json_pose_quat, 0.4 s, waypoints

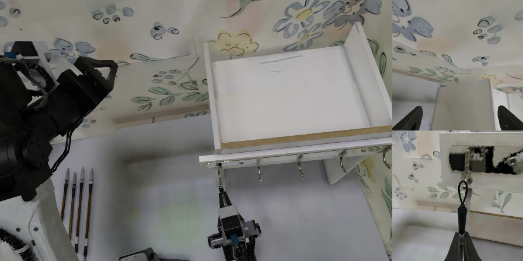R 158 33 258, 96 28 -4, 28 -96 2, 6. L 325 253 455, 83 -23 -51, 19 -74 65, 88. Camera 38 5 881, 40 14 -91, 5 -99 -13
{"right": {"position": [0.158, 0.033, 0.258], "rotation": [0.092, -0.712, -0.110, -0.687], "gripper": 0.006}, "left": {"position": [0.325, 0.253, 0.455], "rotation": [0.262, 0.832, 0.248, 0.420], "gripper": 0.088}}

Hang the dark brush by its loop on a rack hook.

{"right": {"position": [0.167, 0.035, 0.254], "rotation": [0.094, -0.711, -0.110, -0.688], "gripper": 0.000}, "left": {"position": [0.326, 0.253, 0.454], "rotation": [0.260, 0.832, 0.252, 0.421], "gripper": 0.089}}
